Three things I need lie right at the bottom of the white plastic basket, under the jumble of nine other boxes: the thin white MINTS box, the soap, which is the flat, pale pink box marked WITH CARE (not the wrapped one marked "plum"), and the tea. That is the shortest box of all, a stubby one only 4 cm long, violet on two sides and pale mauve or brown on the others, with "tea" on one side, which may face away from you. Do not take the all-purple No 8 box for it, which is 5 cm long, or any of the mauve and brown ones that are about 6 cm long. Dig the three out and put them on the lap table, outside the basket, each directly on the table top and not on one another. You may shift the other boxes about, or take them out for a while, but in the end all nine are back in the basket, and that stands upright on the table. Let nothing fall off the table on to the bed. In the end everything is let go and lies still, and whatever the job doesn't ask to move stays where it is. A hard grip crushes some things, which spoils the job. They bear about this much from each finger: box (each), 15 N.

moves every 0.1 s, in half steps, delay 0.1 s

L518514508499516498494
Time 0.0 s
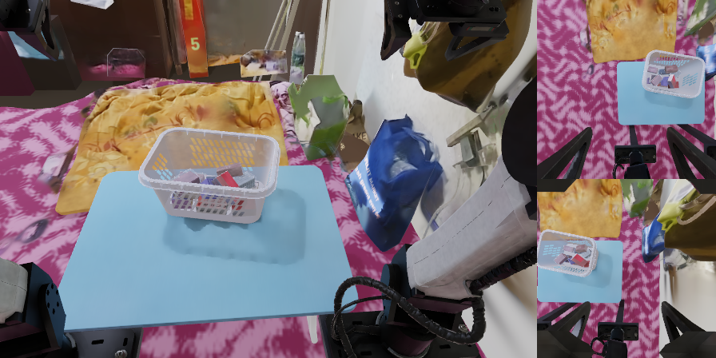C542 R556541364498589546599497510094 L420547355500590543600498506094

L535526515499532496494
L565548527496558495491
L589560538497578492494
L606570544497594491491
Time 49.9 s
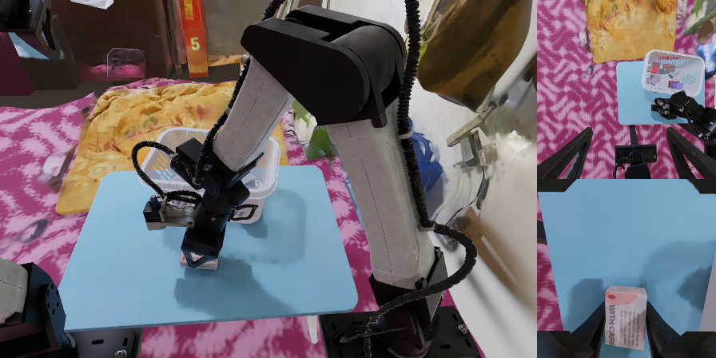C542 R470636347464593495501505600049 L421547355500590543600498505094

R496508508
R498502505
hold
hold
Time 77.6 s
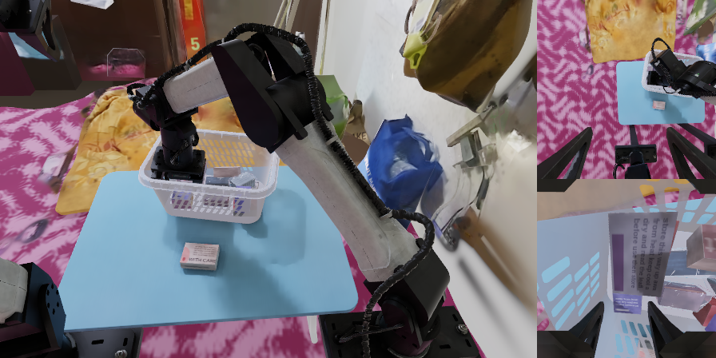C542 R457629383493599515600506504058 L421547355500590543600498505094

R505552502504496499500
R503546501504496499500
R503540501
R501534502503496497495
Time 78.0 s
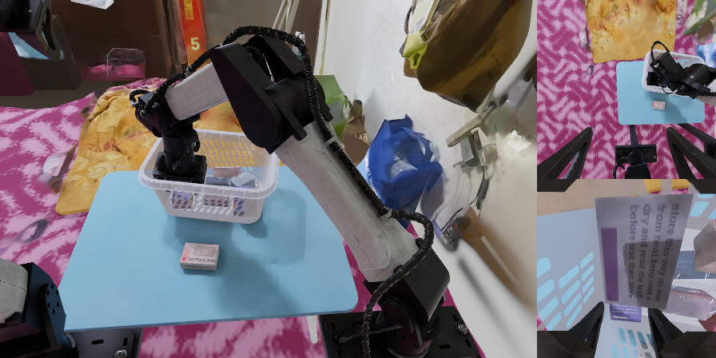C542 R457632383493599515600507504058 L421547355500590543600498505094

R503534503503496497495
R505534502501496497495
R506534504501496497495
R505534502501496497495
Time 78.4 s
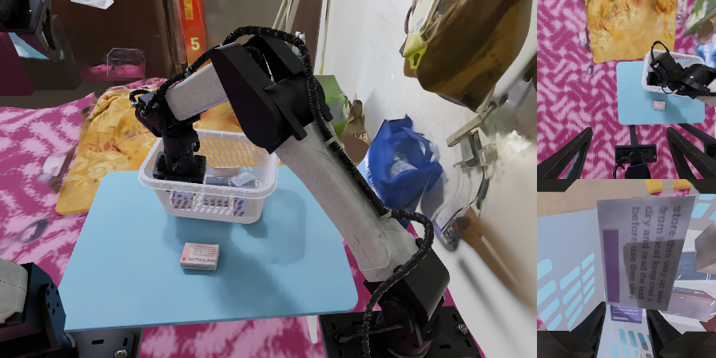C542 R457632383492598516600507504052 L421547355500590543600498505094

R504530500500496496495
R504520500501496497495
R501506504
R500496504
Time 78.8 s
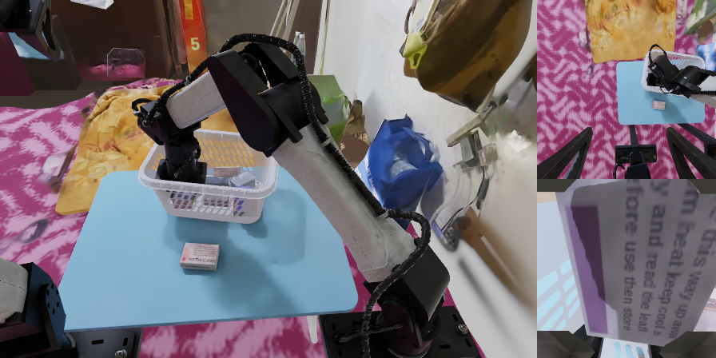C542 R457637382493599515600506505046 L421547355500590543600498505094

R500492504
R501494504
R501494502
R500494500
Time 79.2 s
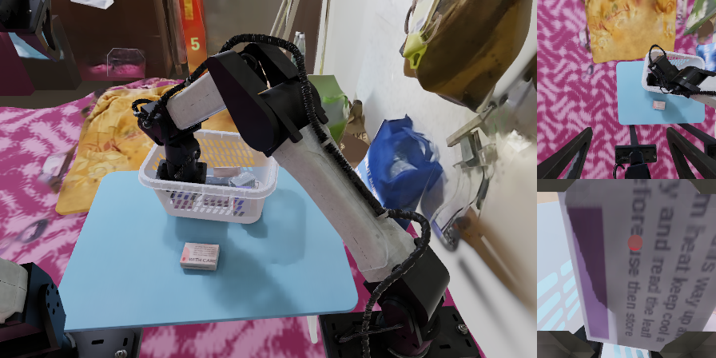C542 R457637383493599515600506506045 L421547355500590543600498505094

R500494500
R500494500
R499492503
R499492503
R498494501500500500495
R498494501500500500495
R498494501
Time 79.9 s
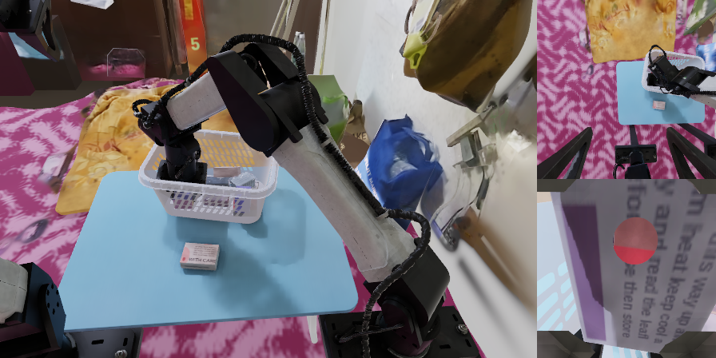C542 R458637383493599516600506506044 L421547355500590543600498505094

R499494503
R496478506
R495464508
R493436509
R496416506
R501388504
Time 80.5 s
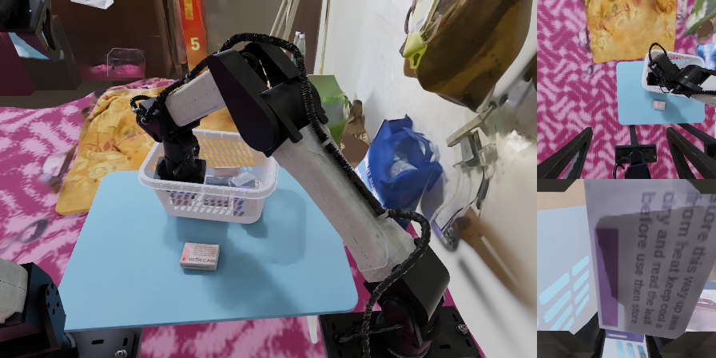C542 R457635383493599516600506506043 L421547355500590543600498505094

R504360505
R507328506
R510312505
R517324500
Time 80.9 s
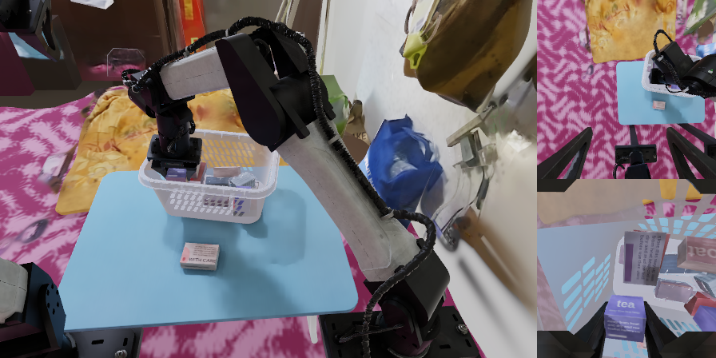C542 R455618385492598517600507507043 L421547355500590543600498505094

R523348494
R529404487493500494500
R532452482492500490500
R531488480490500489500
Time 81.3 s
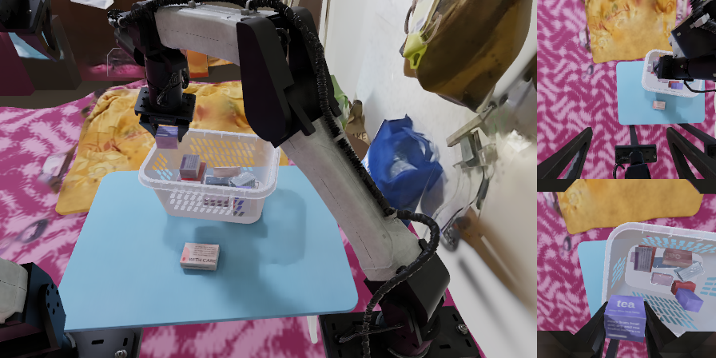C542 R454597387489597520599510507043 L421547355500590543600498505094

R523492487493500492500
R515488494
R510488498
R506490500
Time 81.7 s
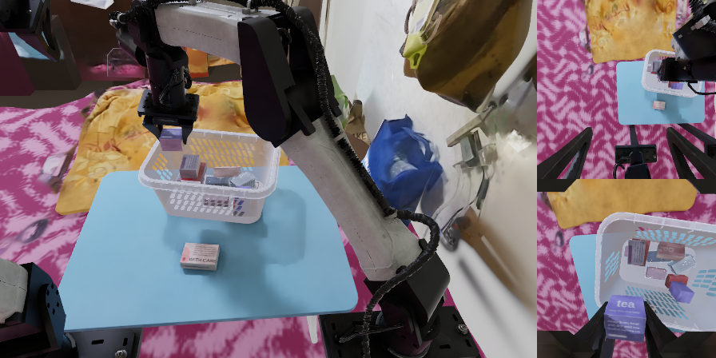C542 R457597385493598516600506506043 L421547355500590543600498505094

R503492501
R501492502
hold
hold
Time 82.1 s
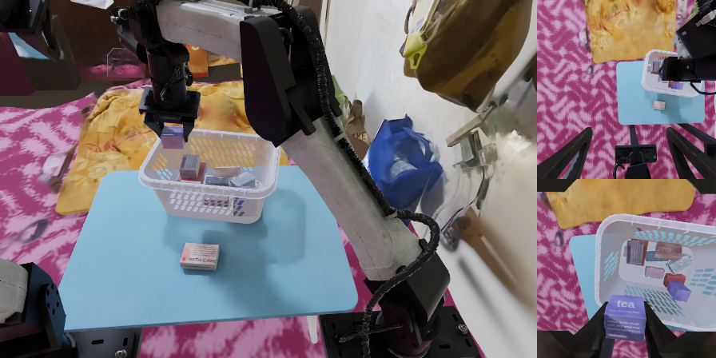C542 R458595385493598516600506506043 L421547355500590543600498505094

hold
R524498485
R548496469
R586486449503502501500
R598466447509502507500
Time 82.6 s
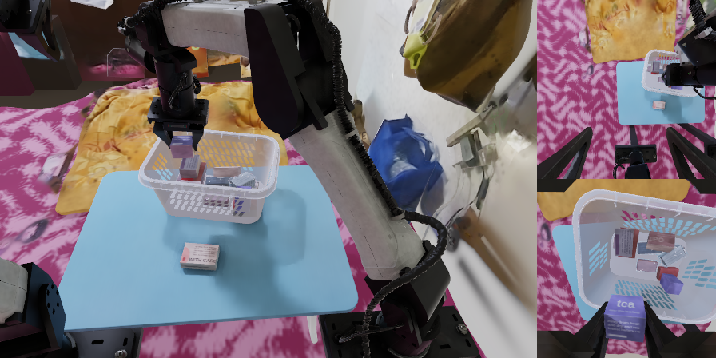C542 R465598379499599511600500506043 L421547355500590543600498505094

R606460446515502512500
R610464445515502512500
R616476440514502508500
R619484437511502507500
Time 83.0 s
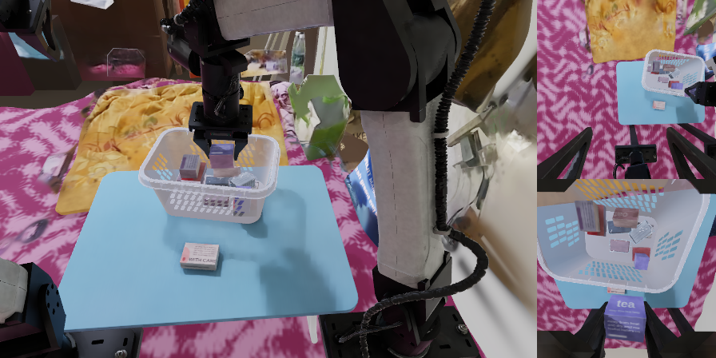C542 R487592366499599512600500504043 L421547355500590543600498505094

R623492433510500503500
R624496431510500503500
R603538451507498502500
R583580471506498500500
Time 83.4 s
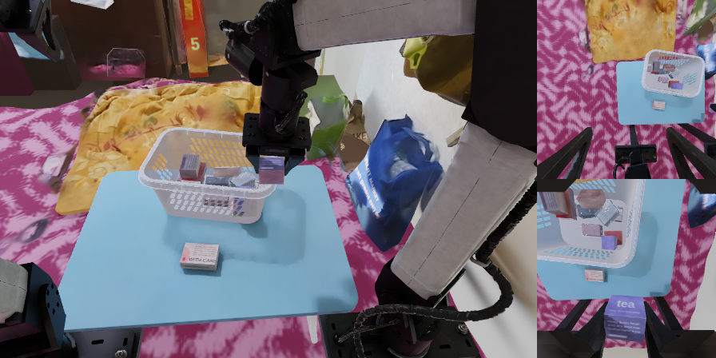C542 R509589353499599514600501501043 L421547355500590543600498505094

R539632503504496500500
R505660524507496502500
R483658536511494507500
R478654538514496508500
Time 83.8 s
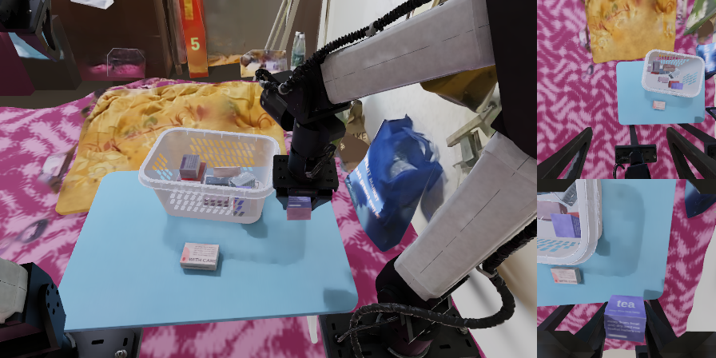C542 R519608349502599511600498501043 L421547355500590543600498505094

R481624530514498510500
R484600525515500512500
R486574520514500510500
R492562514512500508500
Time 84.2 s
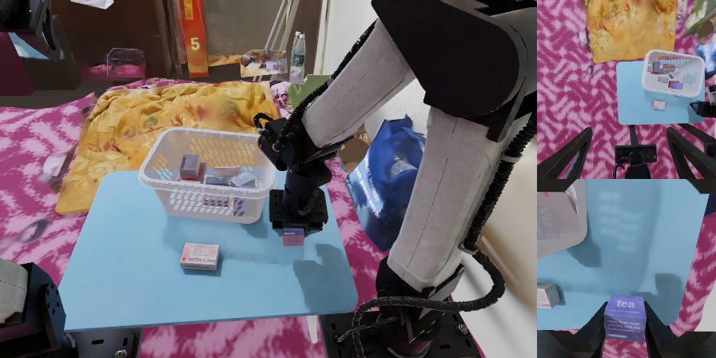C542 R519627350501599512600498502043 L421547355500590543600498505094

R497552503509500507500
R502546495506500504500
R502534493
R500524496
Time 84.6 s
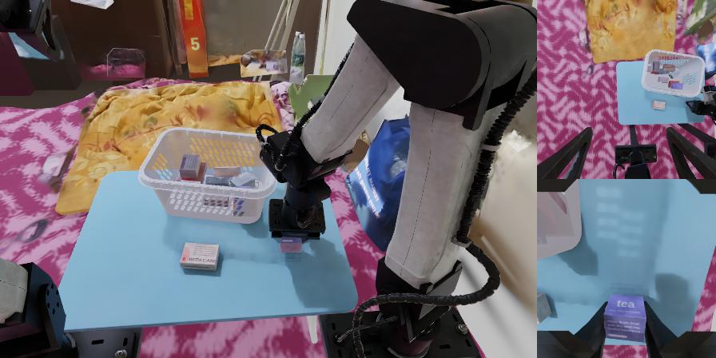C542 R518633351499599516600501502043 L421547355500590543600498505094

R502520495
R504518492
R505520490
R506520487
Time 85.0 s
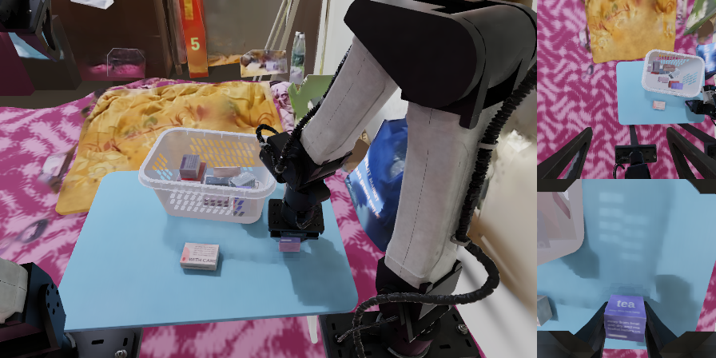C542 R518633352498598518600502502043 L421547355500590543600498505094

R507516489
R504510492
hold
hold
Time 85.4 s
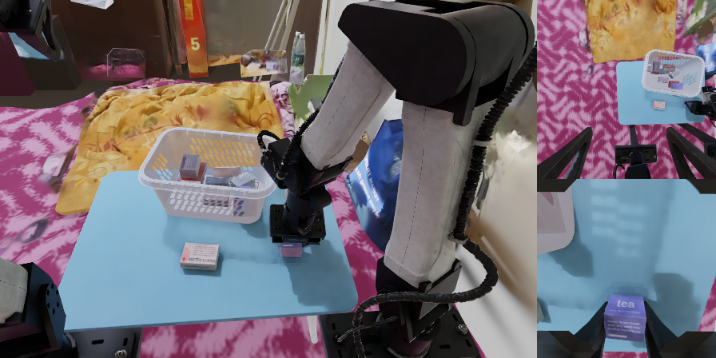C542 R519635351499599517600501502043 L421547355500590543600498505094

hold
hold
hold
R501500497498500501510
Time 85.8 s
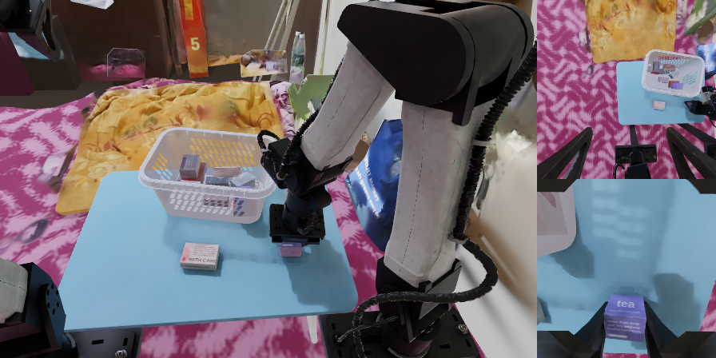C542 R519636351498598517600501502043 L421547355500590543600498505094

R499500498498500501510
R500488500500500500506
R498476501
R498464501
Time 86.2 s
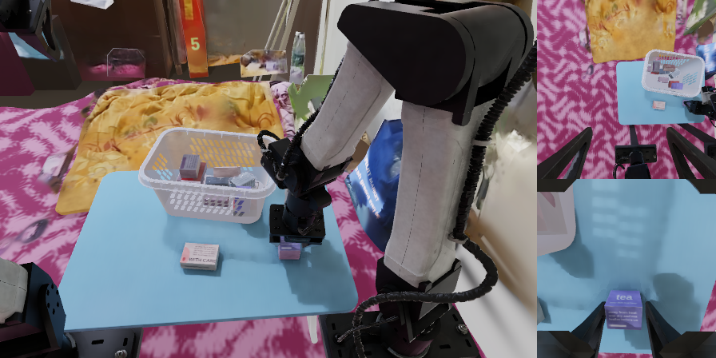C542 R519636351498598517600501502052 L421547355500590543600498505094

R496452501
R497438503501500502509
R496432501501500502509
R497410499501500502521
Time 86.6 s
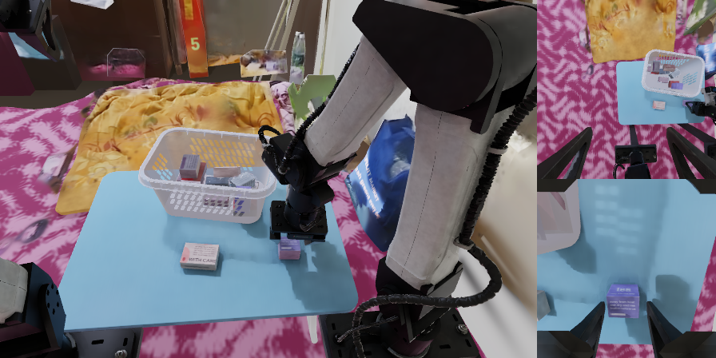C542 R519631350498599517600501502058 L421547355500590543600498505094

R500392494501500502516
R501358491500500500508
R503336486
R483340506504500492500
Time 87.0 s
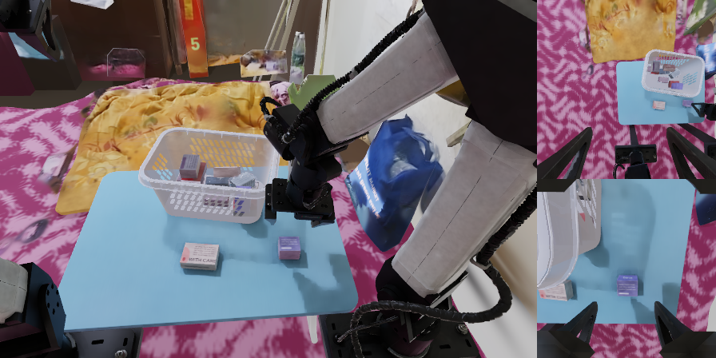C542 R518615352496598520600503502075 L421547355500590543600498505094

R464356524510498488500
R439410554520500480500
R425454581530504476500
R418488603537508474500
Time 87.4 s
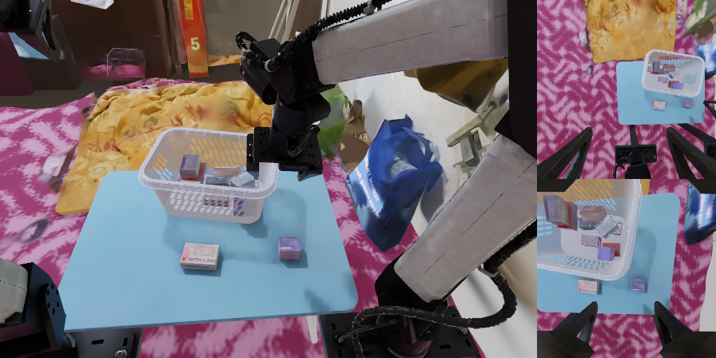C542 R508595359497595530600500507075 L421547355500590543600498505094

R412488620545510477500
R398472640556510486500
R388460652563510492500
R388470652563510496500
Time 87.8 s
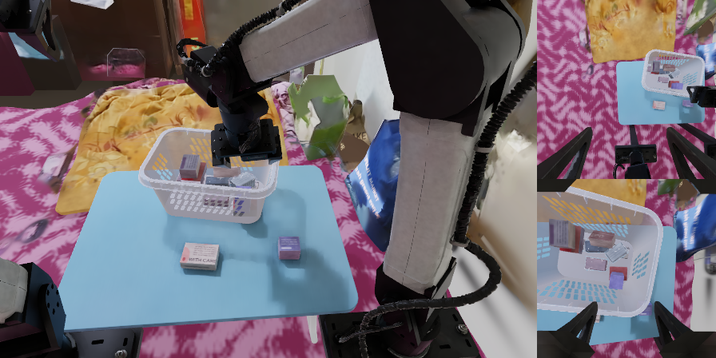C542 R494599374511589543598484507075 L421547355500590543600498505094

R391484649561512497500
R431510613549510499500
R466530576536508499500
R488512543524506502500
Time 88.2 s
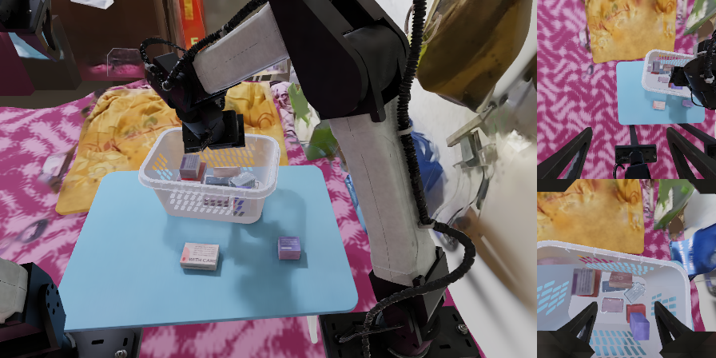C542 R480605392516577561598479501075 L421547355500590543600498505094

R493496528518504502500
R494486519513502501500
R497486514511502500500
R498490511508502499500
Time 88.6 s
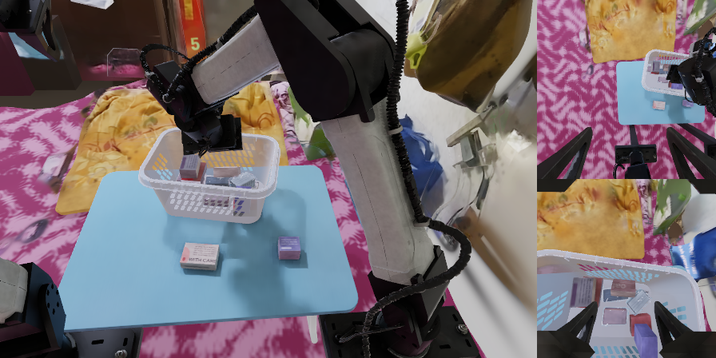C542 R478606395515574565598480499075 L421547355500590543600498505094

R499490509508502499500
R498492507506502500500
R500494506
R499498503
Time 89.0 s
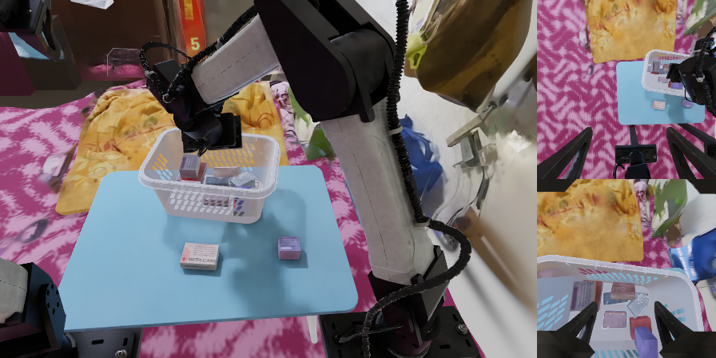C542 R479605396516572568598480497075 L421547355500590543600498505094

hold
hold
hold
R500526517499500503500
R502552533500502504500
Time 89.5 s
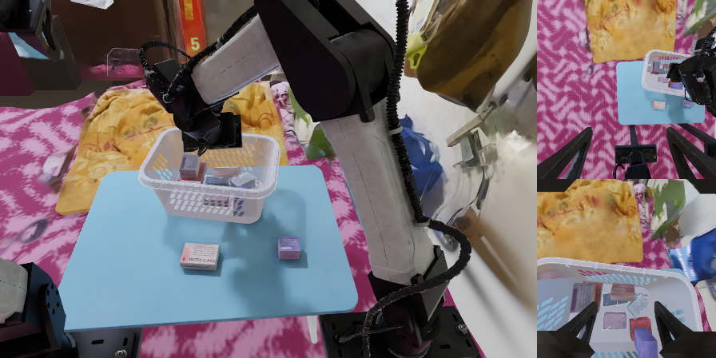C542 R479605397516571568598480497075 L421547355500590543600498505094

R502582535
R507596531500500506500
R503580520501498508500
R500564511501496508500
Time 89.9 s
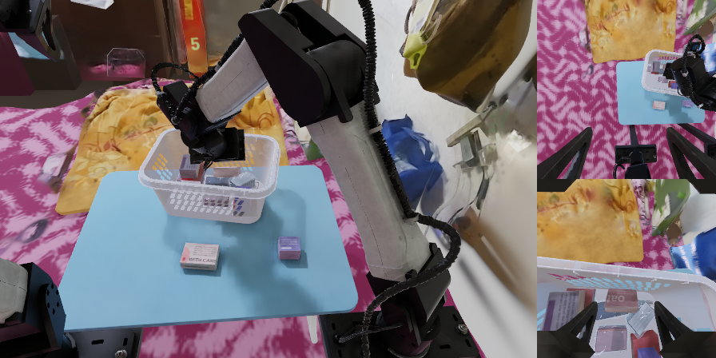C542 R481618400519571568598479495075 L421547355500590543600498505094

R492544507502496510500
R492534507500496511500
R493530505499498509500
R495530504496498508500
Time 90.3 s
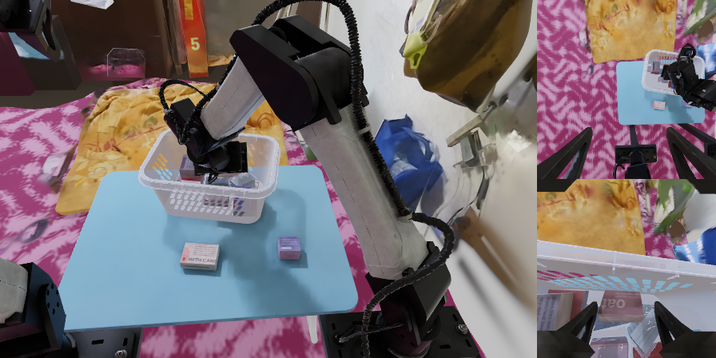C542 R481626401518570569598480495075 L421547355500590543600498505094

R498528501496498506500
R499528498496498506500
R496522495496496506495
R493516494496496506495
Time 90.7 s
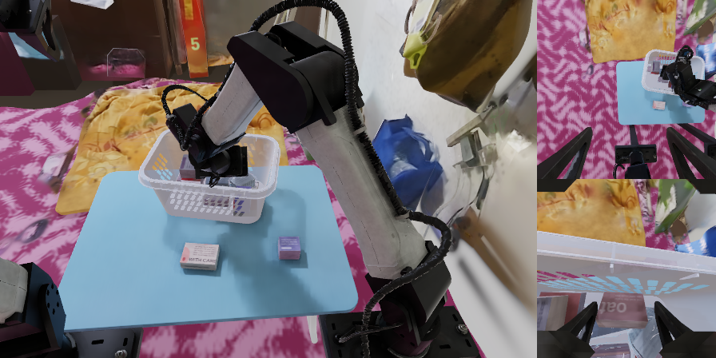C542 R482629402517570569598481495075 L421547355500590543600498505094

R492512495496496506495
R492510495495496504495
R493510494495496504495
R493510494495496504495
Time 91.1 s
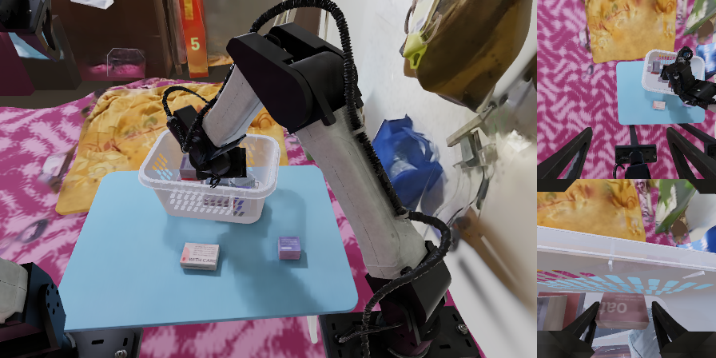C542 R481629402517570570598481495068 L421547355500590543600498505094

R493510494495498504495
R495510493495498504495
R498508494494498502495
R499506496
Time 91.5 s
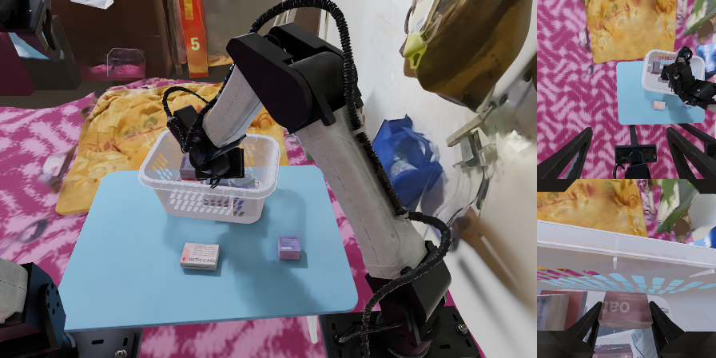C542 R481630401515571569598483496061 L421547355500590543600498505094

R501504497
R502504499
hold
hold
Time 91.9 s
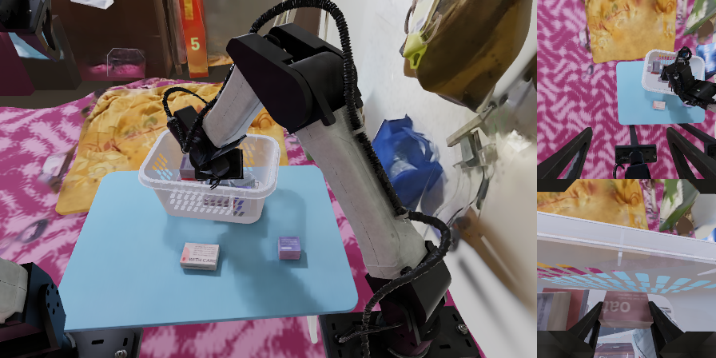C542 R480630401514572568599483497059 L421547355500590543600498505094

hold
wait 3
R503498501500500500495
R502498499500500500495
hold
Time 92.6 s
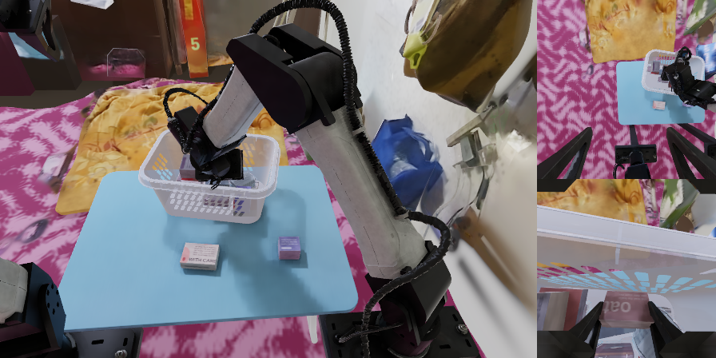C542 R481631401514572568599483497057 L421547355500590543600498505094

hold
R496486501
R494474502
R492458503
R489442504
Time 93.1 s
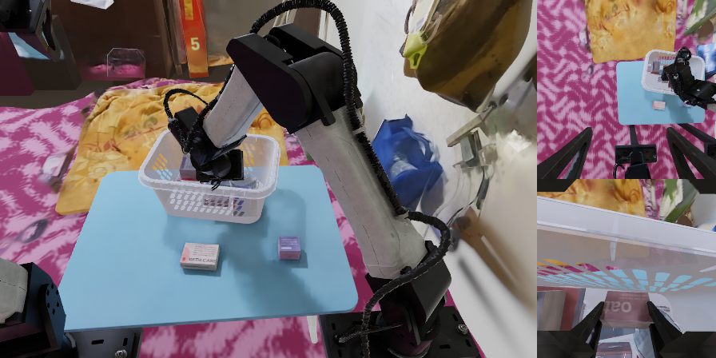C542 R481631400515573567598482497056 L421547355500590543600498505094

R485422499501500504500
R480402497502502506500
R469380479484504510500
R460368466471506515500
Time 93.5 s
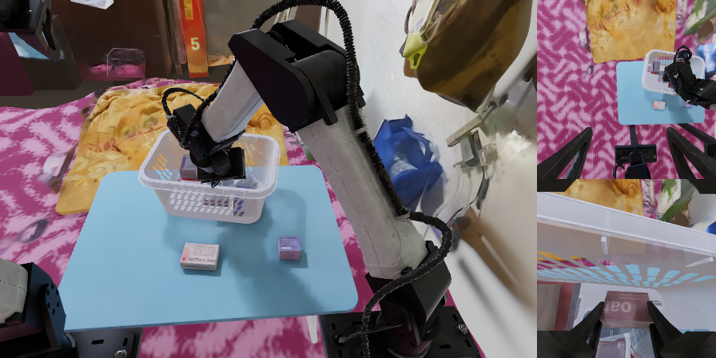C542 R483628399519576563597478498056 L421547355500590543600498505094

R451386437444510523500
R454416404419514523500
R468462373401518526500
R484508348389520524500
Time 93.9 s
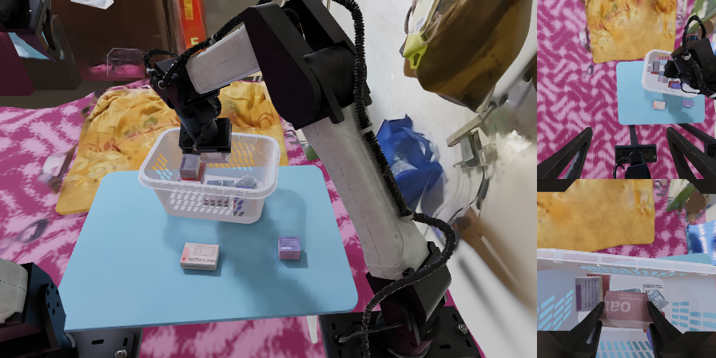C542 R473611396510589544599490498055 L421547355500590543600498505094

R494580357397518515500
R489616385412516509500
R485606425443514506500
R480578452469510507500
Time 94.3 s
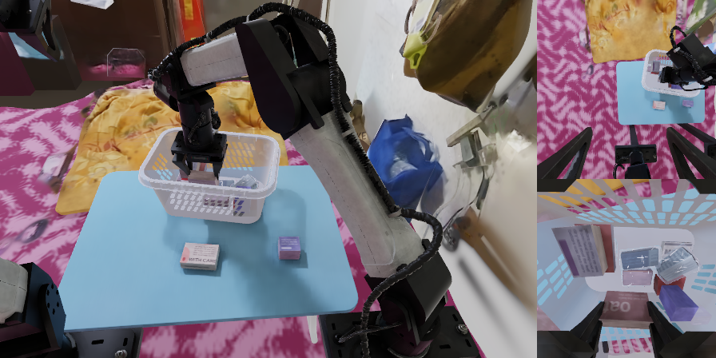C542 R470621381504600501600496494055 L421547355500590543600498505094

R483544472486508507500
R483532483495506508500
R489536483496504506500
R493538481497502503500
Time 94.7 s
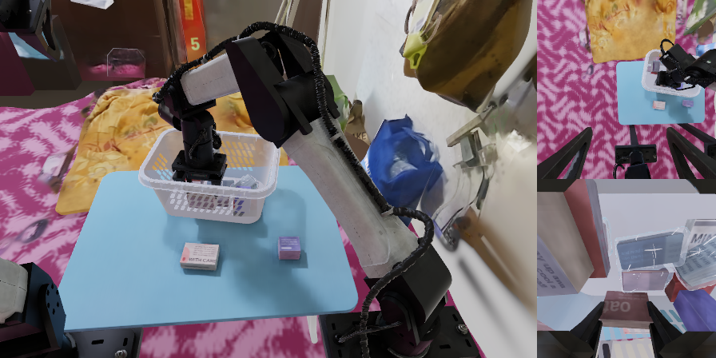C542 R470629378503600492600497492055 L421547355500590543600498505094

R494528485
R491518488
R490512491
R492510490
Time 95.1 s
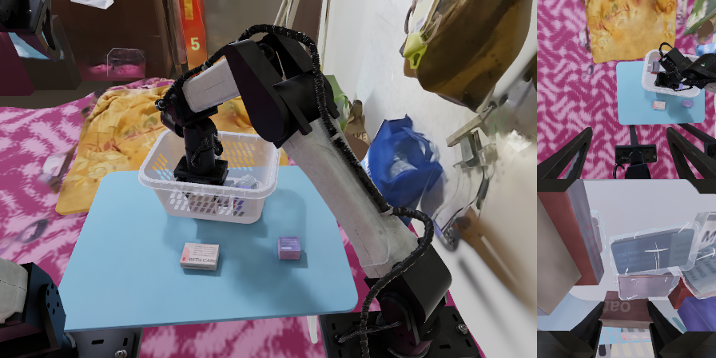C542 R470632377502600492600497491055 L421547355500590543600498505094

R494510489
R493510488
R494506489
R495504491
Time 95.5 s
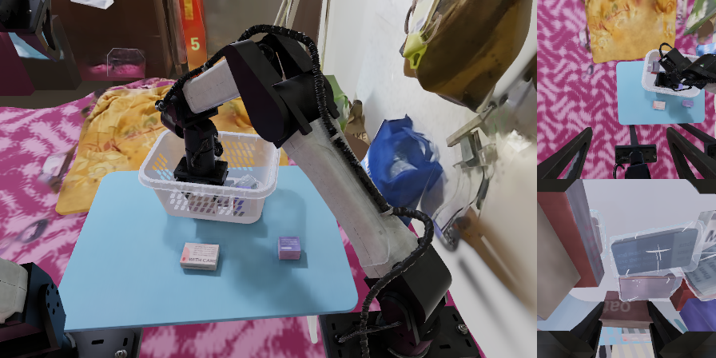C542 R470633377502600492600498491055 L421547355500590543600498505094

R495504493
R498504494
hold
hold
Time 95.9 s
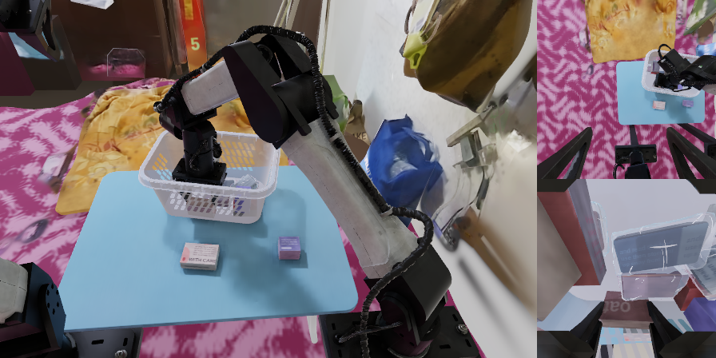C542 R469633376501600491600498490055 L421547355500590543600498505094

hold
R502500499498500501515
R502500499498500501515
R499490503500500500509
R498480507
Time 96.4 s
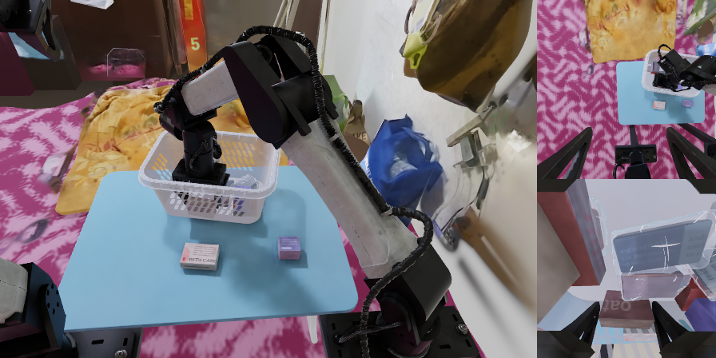C542 R469633376501600491600498490069 L421547355500590543600498505094

R499468509
R499458509
R502444510
R503432509
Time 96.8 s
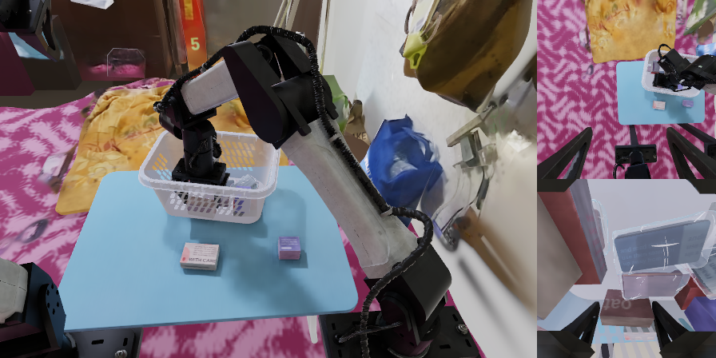C542 R469633376501600491600498490070 L421547355500590543600498505094

R506408511500498500481
R507386514503496501481
R515364522503472501489
R525348527503450501500
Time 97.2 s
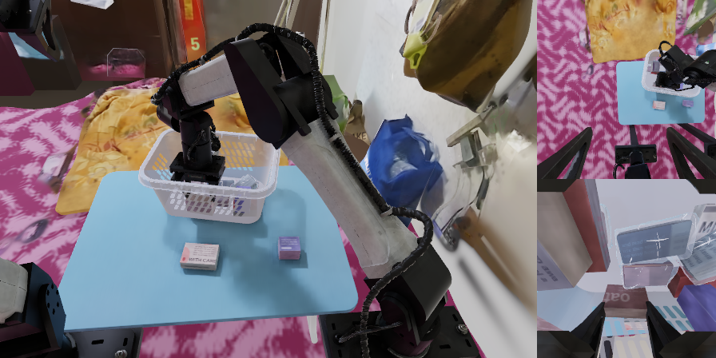C542 R469627376503599489600496491052 L421547355500590543600498505094

R538358535501414504500
R556386535500388500500
R570418528496368495500
R575440524496358489500
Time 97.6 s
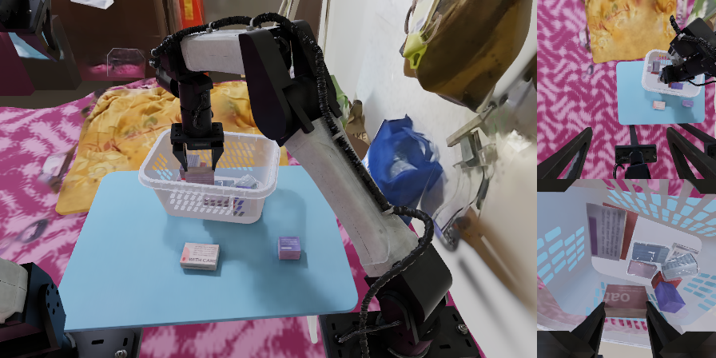C542 R470611383501600492596502528052 L421547355500590543600498505094

R575456524497350486500
R577464523496348484500
R577460529498346484500
R575454536501346487500
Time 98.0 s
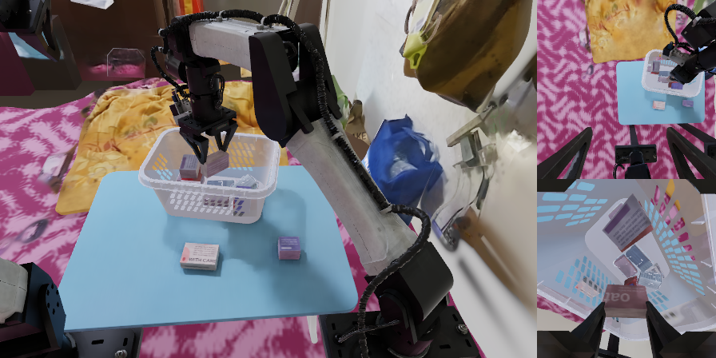C542 R477606390507600494557501582052 L421547355500590543600498505094

R572452539501346487500
R570448540504348488500
R559444551507350491500
R547436564512352498500
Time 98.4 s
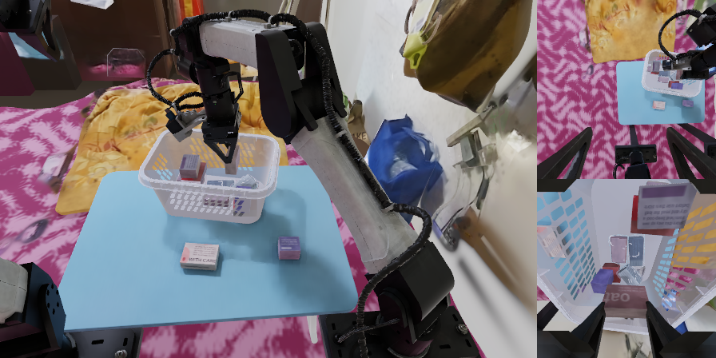C542 R484608394514599496491505599052 L421547355500590543600498505094

R533454554517384505500
R531480531517418506500
R521478522517450505500
R504464533520470508500
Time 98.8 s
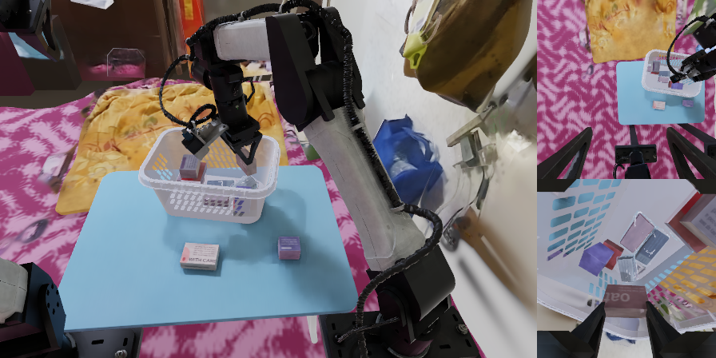C542 R488612396514599499443509582052 L421547355500590543600498505094

R494446543524482508500
R500442534519490506500
R505442526517492505500
R506440523517494505500
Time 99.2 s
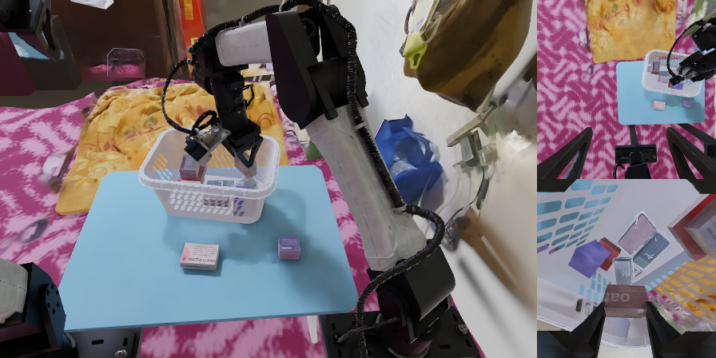C542 R487613398512599503436505577052 L421547355500590543600498505094

R506442521514496503500
R506456515511498502500
R505480509
R503496503
